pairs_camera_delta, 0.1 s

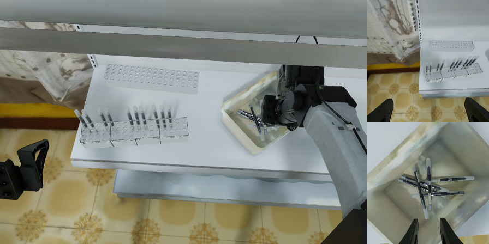R 238 -20 677, 5 6 100, 99 11 -6, 30. L -279 38 432, 6 -50 87, 100 7 -3, 92. Camera 711, 0 -46 -89

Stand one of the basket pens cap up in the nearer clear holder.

R: position x=-3 y=-5 z=+9 rotation rx=-0.3 ry=-1.3 rz=-2.3 grip=+1
